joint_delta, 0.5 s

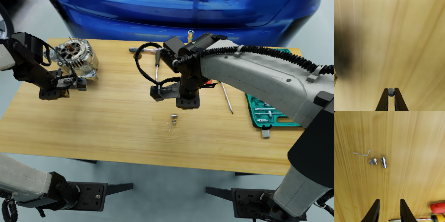R joints 41 117 96 -67 0 -50, 304 -48 94, 4 3 -100, 100 2 4, 30. L joints 16 107 74 -51 0 96, 348 410 62, 11 4 -99, -98 -17 -11, 9. Camera 57 -3 575, 41 3 -91, 4 -100 -2

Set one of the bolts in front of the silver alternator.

R528565525507498436499 L528538502567530633496
